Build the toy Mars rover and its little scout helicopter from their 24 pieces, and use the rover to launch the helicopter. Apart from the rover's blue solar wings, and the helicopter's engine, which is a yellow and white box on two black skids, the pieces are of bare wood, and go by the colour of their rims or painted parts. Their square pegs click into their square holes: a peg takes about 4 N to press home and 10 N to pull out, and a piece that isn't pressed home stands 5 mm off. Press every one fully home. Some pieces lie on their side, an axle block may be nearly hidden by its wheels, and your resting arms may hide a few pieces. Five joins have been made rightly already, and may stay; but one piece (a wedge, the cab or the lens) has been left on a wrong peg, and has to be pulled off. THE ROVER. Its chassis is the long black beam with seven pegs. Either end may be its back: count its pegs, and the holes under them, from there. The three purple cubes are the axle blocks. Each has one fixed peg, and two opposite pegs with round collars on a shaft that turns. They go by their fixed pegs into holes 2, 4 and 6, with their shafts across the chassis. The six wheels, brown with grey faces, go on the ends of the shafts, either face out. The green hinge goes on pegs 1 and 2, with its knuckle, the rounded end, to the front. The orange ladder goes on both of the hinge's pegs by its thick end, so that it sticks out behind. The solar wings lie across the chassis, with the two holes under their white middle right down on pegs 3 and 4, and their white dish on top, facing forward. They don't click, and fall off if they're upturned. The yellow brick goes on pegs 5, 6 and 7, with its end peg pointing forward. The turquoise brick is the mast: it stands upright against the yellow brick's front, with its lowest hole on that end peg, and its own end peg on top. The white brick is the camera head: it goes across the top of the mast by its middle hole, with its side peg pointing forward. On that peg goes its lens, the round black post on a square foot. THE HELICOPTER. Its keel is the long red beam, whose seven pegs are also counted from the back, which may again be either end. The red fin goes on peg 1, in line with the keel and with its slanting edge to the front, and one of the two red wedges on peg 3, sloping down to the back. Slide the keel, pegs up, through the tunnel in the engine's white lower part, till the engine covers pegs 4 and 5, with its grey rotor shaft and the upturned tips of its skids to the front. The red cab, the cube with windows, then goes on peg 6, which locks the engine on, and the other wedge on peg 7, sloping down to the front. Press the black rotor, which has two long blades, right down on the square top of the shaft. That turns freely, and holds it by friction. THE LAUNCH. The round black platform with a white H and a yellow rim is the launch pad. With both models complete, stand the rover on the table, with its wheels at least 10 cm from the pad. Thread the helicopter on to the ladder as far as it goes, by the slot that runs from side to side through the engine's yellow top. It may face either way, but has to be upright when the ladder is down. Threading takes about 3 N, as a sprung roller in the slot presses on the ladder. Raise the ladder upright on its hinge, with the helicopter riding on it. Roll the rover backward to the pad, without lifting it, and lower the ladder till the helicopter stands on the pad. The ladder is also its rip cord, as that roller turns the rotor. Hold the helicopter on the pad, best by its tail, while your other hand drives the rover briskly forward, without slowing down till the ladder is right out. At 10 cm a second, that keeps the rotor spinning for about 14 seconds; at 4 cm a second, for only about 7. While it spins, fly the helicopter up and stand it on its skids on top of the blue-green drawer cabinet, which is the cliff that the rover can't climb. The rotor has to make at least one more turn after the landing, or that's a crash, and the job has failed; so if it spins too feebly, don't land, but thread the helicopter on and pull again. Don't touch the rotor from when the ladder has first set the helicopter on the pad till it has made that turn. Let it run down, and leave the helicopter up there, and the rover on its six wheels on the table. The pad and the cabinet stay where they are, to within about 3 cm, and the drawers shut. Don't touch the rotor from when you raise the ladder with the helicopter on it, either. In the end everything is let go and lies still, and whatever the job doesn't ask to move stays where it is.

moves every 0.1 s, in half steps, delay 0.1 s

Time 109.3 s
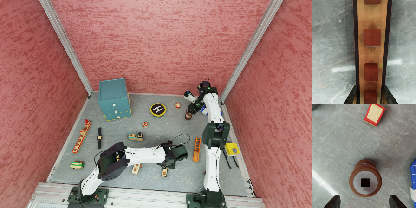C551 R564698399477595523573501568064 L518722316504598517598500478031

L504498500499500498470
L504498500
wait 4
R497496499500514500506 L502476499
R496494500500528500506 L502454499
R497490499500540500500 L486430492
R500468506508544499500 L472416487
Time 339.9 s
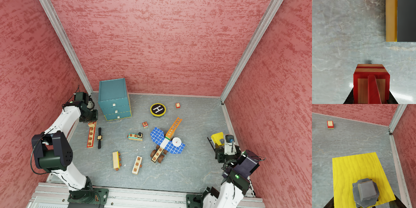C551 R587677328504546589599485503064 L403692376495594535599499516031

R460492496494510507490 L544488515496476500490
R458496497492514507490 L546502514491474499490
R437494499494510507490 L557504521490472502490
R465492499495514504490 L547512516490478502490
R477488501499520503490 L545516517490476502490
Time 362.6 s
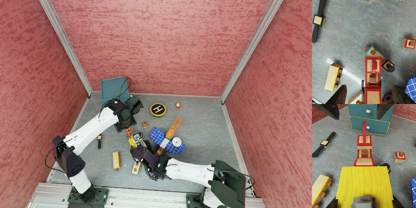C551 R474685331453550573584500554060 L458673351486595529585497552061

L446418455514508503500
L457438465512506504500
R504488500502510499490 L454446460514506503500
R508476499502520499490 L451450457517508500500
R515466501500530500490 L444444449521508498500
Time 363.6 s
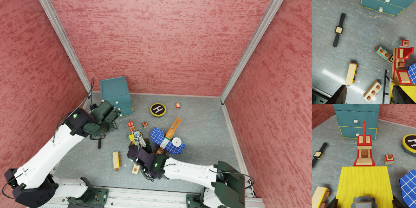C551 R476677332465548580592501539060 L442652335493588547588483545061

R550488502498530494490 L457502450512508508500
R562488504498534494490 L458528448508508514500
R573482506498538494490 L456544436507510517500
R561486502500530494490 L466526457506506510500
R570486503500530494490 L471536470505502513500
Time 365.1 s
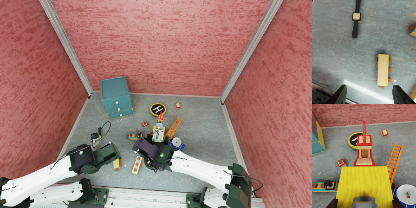C551 R506668338510550586599503486060 L433682314481583552596504529061

R601486501502530489490 L521554522516502496500
R605486500503532490490 L527558526516504496500
R619484503503536490490 L527576526514504499500
R602488497502530489490 L523556521513504499500
R601494495501528487490 L529554525514504497500
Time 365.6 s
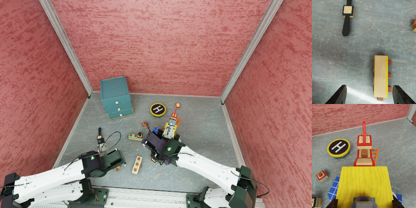C551 R523665341527550582594505466060 L436698317481581555596503528061

R605500494499530486490 L534556532514506497500
R621502498499534486490 L533574535513506499500
R604506492498528484490 L526556528511506500500
R603512488498526484490 L519526522511504496500
R604514487496528484490 L511500517511502496500
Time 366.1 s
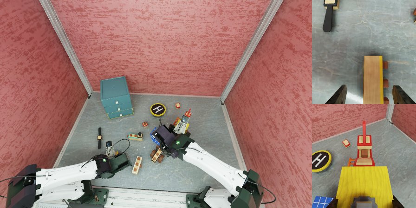C551 R537665344539550577587506452060 L442709320483580558597502525061

R617514491496532484490 L501498513510500498500
R593510490497526486490 L494500507507500502500
R587514488497524486490 L491500504506500504500
R593516490497526486490 L490500502
R609520492495532487490 L494500502
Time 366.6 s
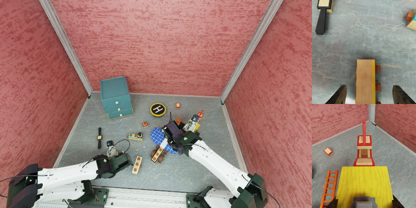C551 R550666345551550570579506439060 L442709321484578561597500525061

R587514488495524487490 L496500500
R580518486495522487490
R583524487493524488490
R599530489493530488490
R606536491491536488490
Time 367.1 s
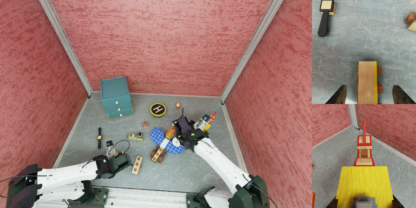C551 R566668348563549560566507425060 L442709322484577562597500525061

R600544491489534489490
R587550492487532490490
R584556489487534490490
R581560488488536492490
R574556486491534493490
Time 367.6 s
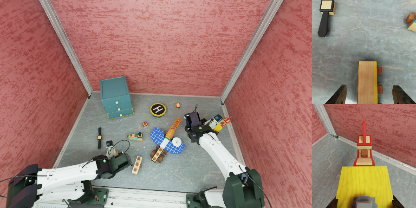C551 R584675350575549544547506412060 L442709322484577562597500525061

R573560483491536493490
R568562482493540492490
R557554482493536492490
R551556482495540491490
R546552480498542490490
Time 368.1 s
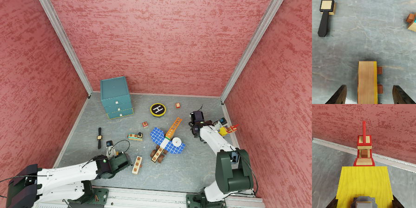C551 R595688352582552525527503404060 L442709322484577562597500525061

R540544476496538489490
R532546466492534490490
R525538460489528489490
R522530462489526489490
R519526460487522488490
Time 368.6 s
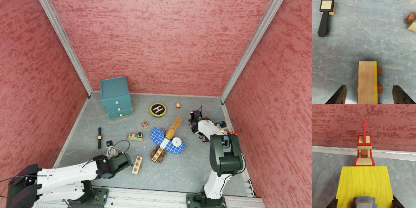C551 R599699354584552511508508401060 L442709322484577562597500525061

R519516460485518489490
R516512459484512487490
R516508459482508488490
R516510459480506488490
R515512462480504486490
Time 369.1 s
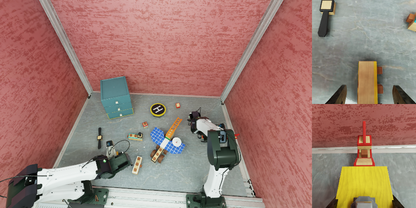C551 R600704354585553506500511401060 L442709322484577562597500525061

R515516462480504486490
R515516460480502486490
R514512458479502489490
R513512456477502492490
R512512454477502492490
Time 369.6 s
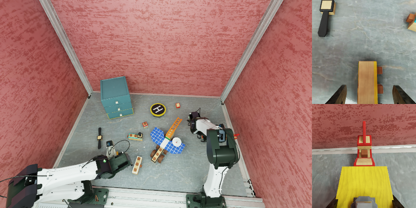C551 R600705355586551506500512401060 L442709322484577562597500525061

R512512454475502490490
R512512453475502490490
R512512453474502493490
R511510457476502492490
R508508465479502495490
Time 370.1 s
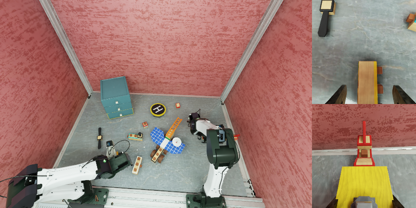C551 R601706353587549504500510400060 L442709322484577562597500525061

R505506474484502498490
R502504484492502501490
R499502492
hold
hold
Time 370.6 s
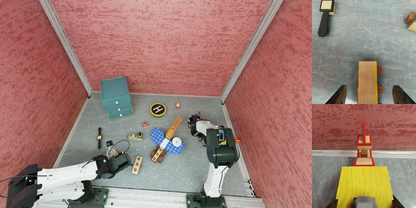C551 R602706349588547500499502400060 L442709322484577562597500525061

hold
hold
hold
R498500501501498502515
R498502501501498502515
R498500501501498502514
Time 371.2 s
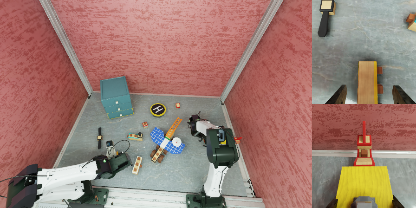C551 R602706348588547499498502400066 L442709322484577562597500525061

R498498505
R498496507
R498496507
R498496507
R500496504
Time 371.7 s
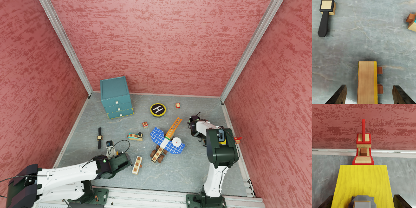C551 R602707348588548499499501400074 L442709322484577562597500525061

R499494503
R499494503
R498496501
R500498500
hold
